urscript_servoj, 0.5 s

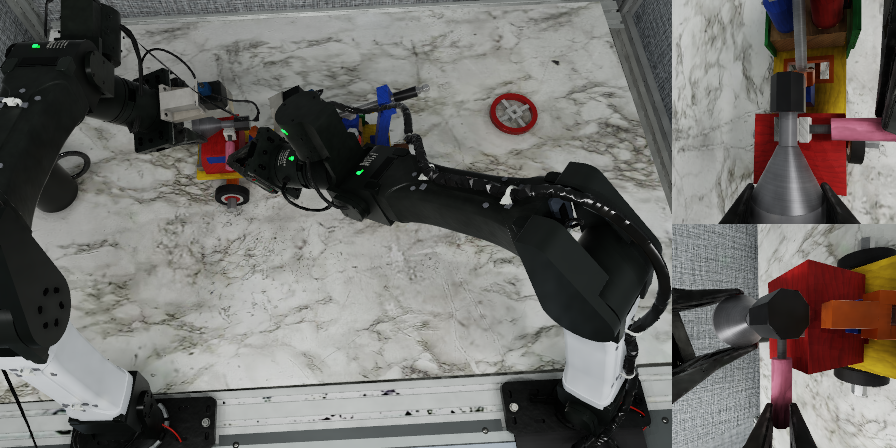R joints 49 115 79 7 -14 70, 343 159 146, 36 80 -47, -1 -51 -86, 12. L joints -1 103 87 -55 28 85, 401 216 156, 26 -49 -83, -96 -5 -27, 42. Camera -24 27 790, 38 -1 -93, -5 -100 -1
servoj([0.8572, 2.0107, 1.3834, 0.1261, -0.2528, 1.2218]) # right
rq_move(221) # right
servoj([-0.0166, 1.8031, 1.5164, -0.9656, 0.4973, 1.4886]) # left
rq_move(139) # left

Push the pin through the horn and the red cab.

servoj([0.8623, 2.0199, 1.3027, 0.3061, -0.2225, 1.2405]) # right
rq_move(255) # right
servoj([-0.0052, 1.8099, 1.5237, -0.9806, 0.5048, 1.5083]) # left
rq_move(255) # left
